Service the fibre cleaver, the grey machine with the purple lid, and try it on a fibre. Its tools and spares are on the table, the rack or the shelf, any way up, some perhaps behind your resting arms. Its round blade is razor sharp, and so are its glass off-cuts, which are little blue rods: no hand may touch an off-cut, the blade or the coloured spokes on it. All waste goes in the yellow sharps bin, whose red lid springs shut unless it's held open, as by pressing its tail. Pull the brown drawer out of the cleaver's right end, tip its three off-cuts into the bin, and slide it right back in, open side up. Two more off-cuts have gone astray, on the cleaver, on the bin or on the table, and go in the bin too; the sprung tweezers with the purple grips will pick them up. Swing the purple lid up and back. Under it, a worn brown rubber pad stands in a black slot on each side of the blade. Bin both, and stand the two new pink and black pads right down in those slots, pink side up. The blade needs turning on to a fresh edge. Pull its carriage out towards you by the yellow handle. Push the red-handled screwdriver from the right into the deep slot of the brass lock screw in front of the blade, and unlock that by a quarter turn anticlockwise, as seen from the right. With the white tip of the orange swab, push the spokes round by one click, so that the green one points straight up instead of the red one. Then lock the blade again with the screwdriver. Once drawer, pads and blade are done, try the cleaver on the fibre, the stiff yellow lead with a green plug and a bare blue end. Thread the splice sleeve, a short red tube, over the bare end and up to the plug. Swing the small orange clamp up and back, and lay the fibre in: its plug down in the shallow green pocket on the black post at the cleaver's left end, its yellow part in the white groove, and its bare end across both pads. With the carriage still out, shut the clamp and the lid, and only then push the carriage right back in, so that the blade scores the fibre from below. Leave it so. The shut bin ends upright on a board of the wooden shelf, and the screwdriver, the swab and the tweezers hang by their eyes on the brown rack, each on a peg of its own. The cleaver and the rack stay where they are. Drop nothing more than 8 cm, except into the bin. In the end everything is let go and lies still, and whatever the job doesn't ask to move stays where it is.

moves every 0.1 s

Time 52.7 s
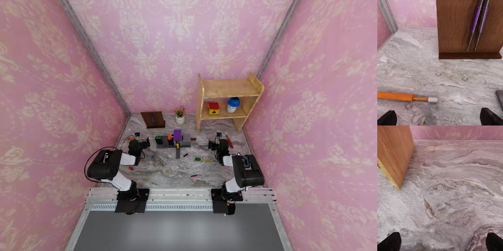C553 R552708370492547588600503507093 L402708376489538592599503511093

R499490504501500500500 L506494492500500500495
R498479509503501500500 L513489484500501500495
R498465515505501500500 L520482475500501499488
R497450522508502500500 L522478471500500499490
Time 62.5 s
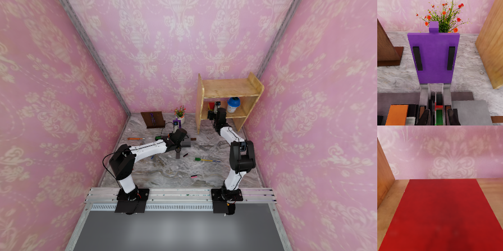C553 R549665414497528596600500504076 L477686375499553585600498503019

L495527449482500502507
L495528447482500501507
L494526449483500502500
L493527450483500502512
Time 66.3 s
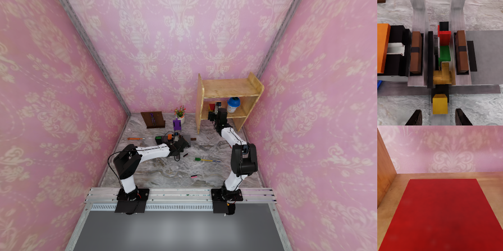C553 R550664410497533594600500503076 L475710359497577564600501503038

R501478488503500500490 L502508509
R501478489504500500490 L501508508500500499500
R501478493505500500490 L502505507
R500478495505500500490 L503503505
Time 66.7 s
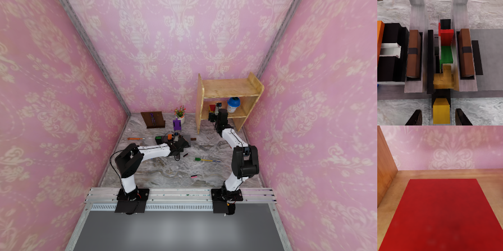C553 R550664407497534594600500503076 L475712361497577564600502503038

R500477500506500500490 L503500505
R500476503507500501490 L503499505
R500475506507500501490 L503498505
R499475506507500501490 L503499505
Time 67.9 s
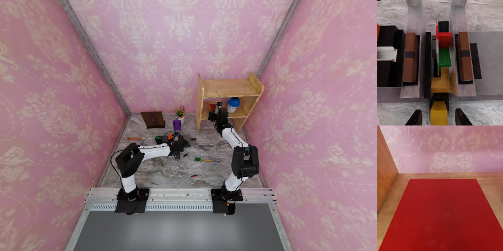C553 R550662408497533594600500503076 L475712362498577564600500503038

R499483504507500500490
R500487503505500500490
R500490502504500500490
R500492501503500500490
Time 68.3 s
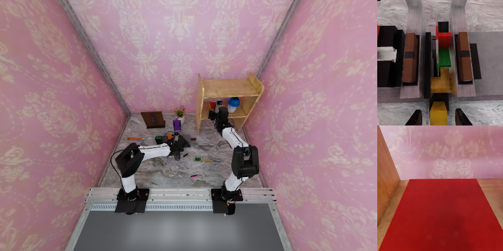C553 R550659409497529595600500503076 L476712362498577564600500503038

R500495500
R500498500
hold
hold
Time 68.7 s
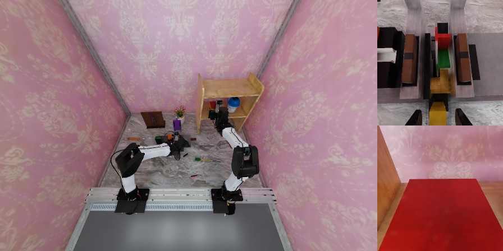C553 R550658409497528596600500503076 L476712362498577564600500503038

hold
L499500500500500500471
L499500499500500500471
L499500500500500500485
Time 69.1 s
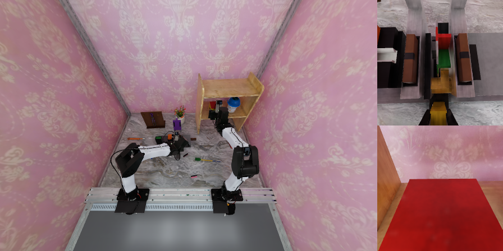C553 R550658409497528596600500504076 L476712362498577564600500503016

L500500500500500500494
L500500500500500500494
L500500500500500500494
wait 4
L501494488501499499490
L501488476502498498490
L500489467502497498490
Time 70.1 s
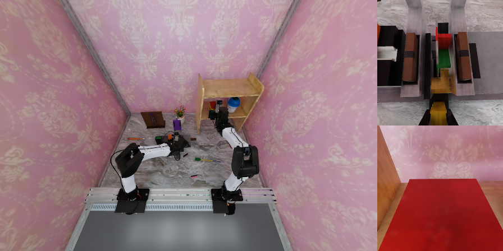C553 R550658409497528596600500504076 L476712360498577564600500503016

L499490459502497498490
L499490459502497498490
L499490461502497498490
L498490471502497498490
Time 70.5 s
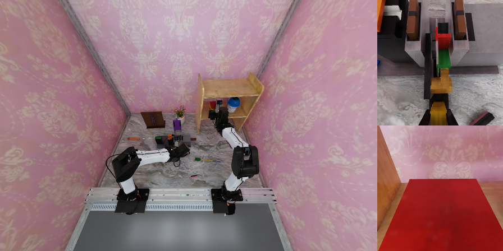C553 R550658409497528596600500504076 L476712350498577564600500503016

L498490474502497498490
L498490476502498498490
L498490477502498498490
L498490478
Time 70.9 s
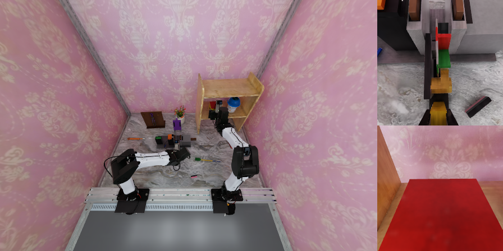C553 R550658409497528596600500504076 L476712344498577564600500503016

L499490481
L499490484502499498490
L498490488
L498490491
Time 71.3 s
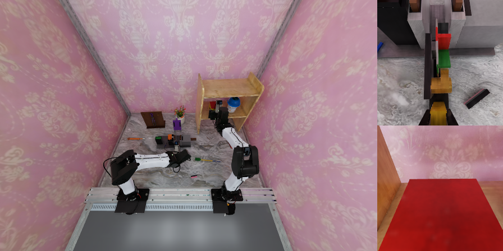C553 R550658409497528596600500504076 L476712342498577564600500503016

L498493493501500499490
L498496494
L498498495500500500490
L498500495
L499500495
L498500495
L498500495
L498500495
L499500495
L498500495
L498500495
L498500495
L498500496
L498500497
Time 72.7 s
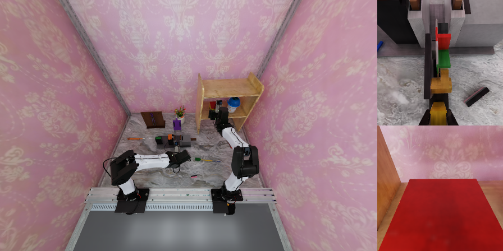C553 R550658409497528596600500504076 L476712341498576565600500503016

L498500498
L498500499
hold
hold
hold
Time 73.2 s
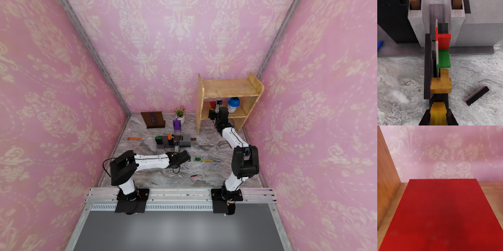C553 R550658409497528596600500504076 L476712341498576565600500503016

R502501485499500500490 L499500500499500500517
R503502470 L499500500499500500517
R503503465498500500490 L500500500499500500514
R502502461 L503486496501500499500
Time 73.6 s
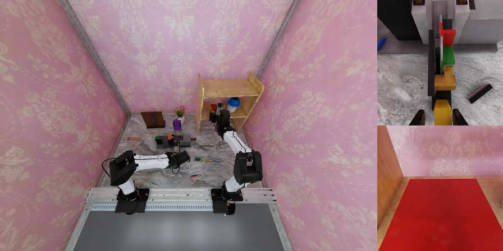C553 R550657401497529596600500504076 L475712340497577564600501503031

R502502461498500500490 L504472490502500498500
R503508463497500500490 L505465488503499498500
R504509461497501500490 L494466491502500499500
R505509459497502500490 L480473495500501502500
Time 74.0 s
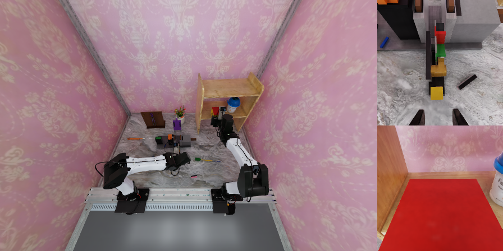C553 R551655389497528596600500503076 L476704335502577564600496502032

R505510463497502500490 L472482497498501504500
R495513465497502500490 L463491499497502505500
R484516467498502500490 L457498503497502504500
R480521471498502501490 L460501504497503504500
